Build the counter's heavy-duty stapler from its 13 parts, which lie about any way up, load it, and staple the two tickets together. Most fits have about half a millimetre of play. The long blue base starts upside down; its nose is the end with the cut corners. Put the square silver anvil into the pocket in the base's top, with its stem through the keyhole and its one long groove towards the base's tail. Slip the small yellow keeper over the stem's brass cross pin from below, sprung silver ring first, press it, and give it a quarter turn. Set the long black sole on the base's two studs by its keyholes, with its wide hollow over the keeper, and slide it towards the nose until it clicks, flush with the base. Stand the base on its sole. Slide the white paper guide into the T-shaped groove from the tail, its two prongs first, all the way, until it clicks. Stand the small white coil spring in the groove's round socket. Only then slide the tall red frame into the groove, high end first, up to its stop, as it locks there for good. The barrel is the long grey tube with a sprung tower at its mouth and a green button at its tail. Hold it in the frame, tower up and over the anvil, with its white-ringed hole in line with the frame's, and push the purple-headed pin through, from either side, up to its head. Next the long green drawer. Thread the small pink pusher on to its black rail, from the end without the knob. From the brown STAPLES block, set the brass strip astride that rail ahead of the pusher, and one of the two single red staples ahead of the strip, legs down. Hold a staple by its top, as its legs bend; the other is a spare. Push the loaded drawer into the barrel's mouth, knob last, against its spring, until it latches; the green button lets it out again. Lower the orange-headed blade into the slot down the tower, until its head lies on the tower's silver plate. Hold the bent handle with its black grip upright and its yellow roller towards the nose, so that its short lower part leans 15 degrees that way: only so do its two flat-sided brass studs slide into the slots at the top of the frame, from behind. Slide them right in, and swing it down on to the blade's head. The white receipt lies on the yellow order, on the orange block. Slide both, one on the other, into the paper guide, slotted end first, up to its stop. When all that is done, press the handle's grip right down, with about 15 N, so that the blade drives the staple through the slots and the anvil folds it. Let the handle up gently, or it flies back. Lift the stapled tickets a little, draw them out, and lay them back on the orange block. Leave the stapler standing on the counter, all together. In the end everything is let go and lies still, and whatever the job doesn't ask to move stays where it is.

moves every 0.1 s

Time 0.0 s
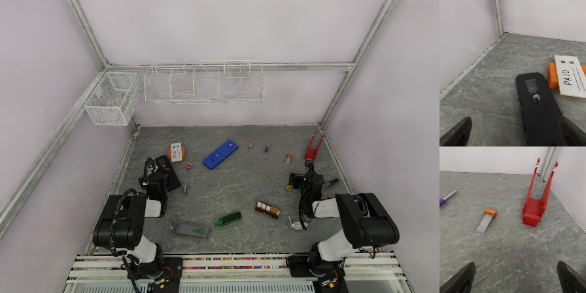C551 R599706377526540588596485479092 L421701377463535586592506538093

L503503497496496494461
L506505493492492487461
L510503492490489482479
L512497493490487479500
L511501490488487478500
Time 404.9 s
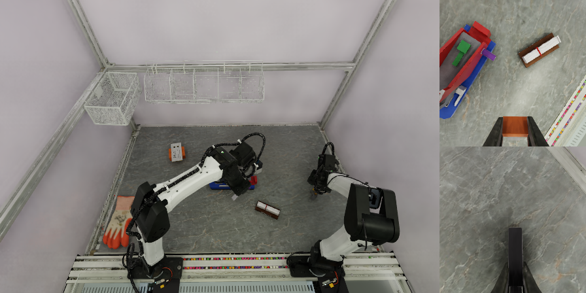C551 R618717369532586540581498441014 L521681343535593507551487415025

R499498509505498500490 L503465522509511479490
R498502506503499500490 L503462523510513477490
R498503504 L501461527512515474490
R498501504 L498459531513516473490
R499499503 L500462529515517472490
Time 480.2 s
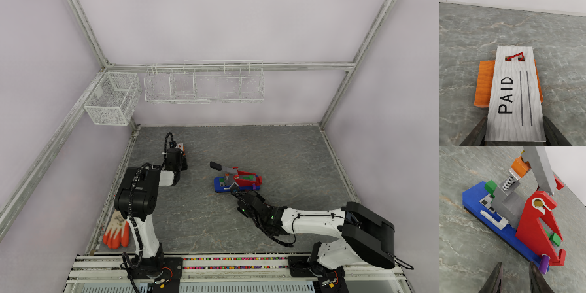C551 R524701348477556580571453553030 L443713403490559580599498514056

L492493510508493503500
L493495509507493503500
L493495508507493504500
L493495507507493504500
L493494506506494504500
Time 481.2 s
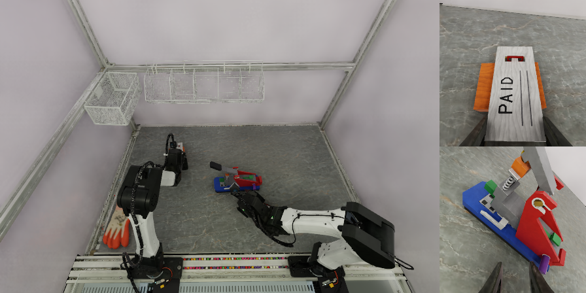C551 R524701348477556580571453553030 L442714404487557581599500516056

L494492504504496502500
L496492503504498501500
L499494502
L500496501
hold
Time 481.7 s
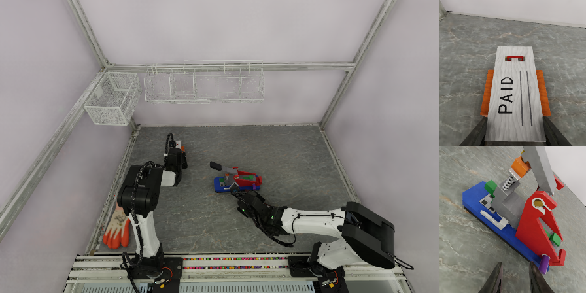C551 R524701348477556580571453553030 L441712406483553583598501520056

hold
hold
hold
hold
hold
hold
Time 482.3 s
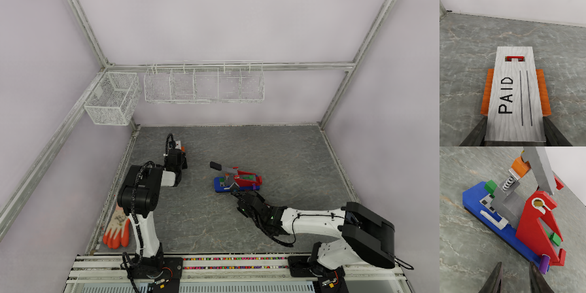C551 R524701348477556580571453553030 L441712405483553583598501520056

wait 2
L499501501501500499500
L498504501502499498500
L498506501
L500509501
L500511500499500499500
L500512500
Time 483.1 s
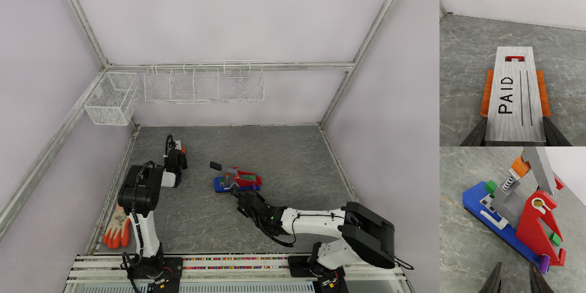C551 R524701348477556580571453553030 L441712405483551584598499520056

L500511499
L500510499
L500510499
L500510499
L499510499
L499508500
L499505500
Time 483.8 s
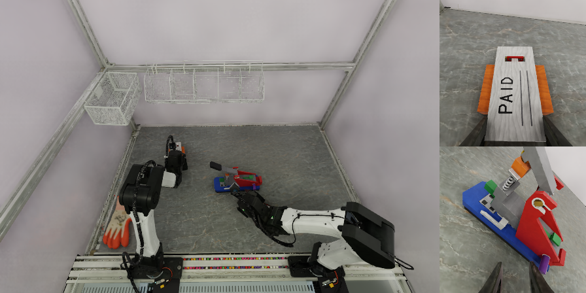C551 R524701348477556580571453553030 L441715405483553583598499520056

hold
hold
hold
L499500500500500500518
L499500500500500500518
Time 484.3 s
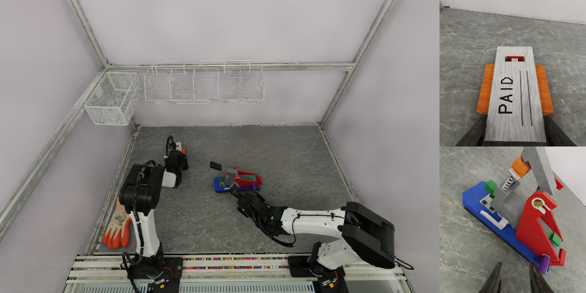C551 R524701348477556580571453553030 L441715405484553583598499520066

L499500500500500500513
hold
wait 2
L502497492
L505494484499500500500
L506489477
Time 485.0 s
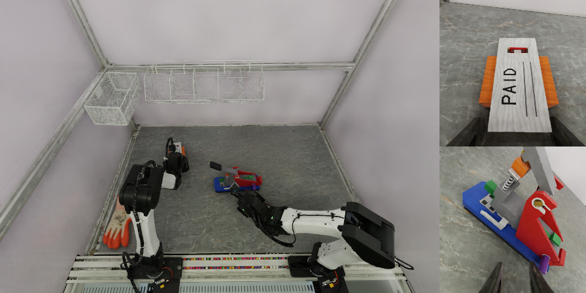C551 R524701348477556580571453553030 L440717402483555582598500520072

L508478477500500500500
L508463479
L509459478
L507463476
L505469475
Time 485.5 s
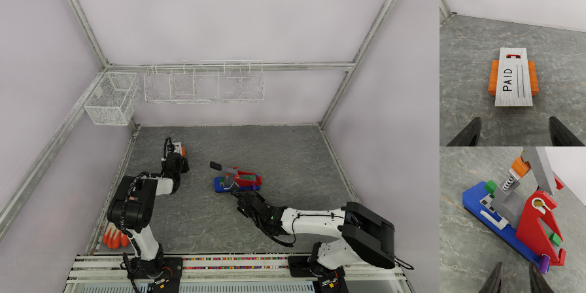C551 R524701348477556580571453553030 L443704395485552584598497519073

L503477478498499501500
L503482482
L501490486498499502500
L501495490498499502500
L501497492
